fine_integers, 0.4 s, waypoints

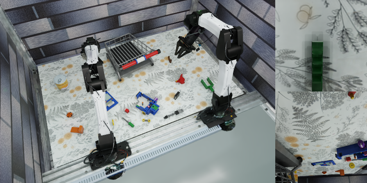R 343 -227 163, -5 56 -83, -100 -1 5, 28. L 547 234 15, 23 8 -97, 35 -94 1, 23. Camera -344 303 955, 55 -22 -81, -38 -92 0
34265,-22683,16328,-18957,19096,6350,2772,54699,23445,1488,-30326,-5568,-3714,2308

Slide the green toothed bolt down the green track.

34261,-22683,16329,-18957,19096,6352,2738,55295,23745,1675,-30339,-5481,-4012,2348
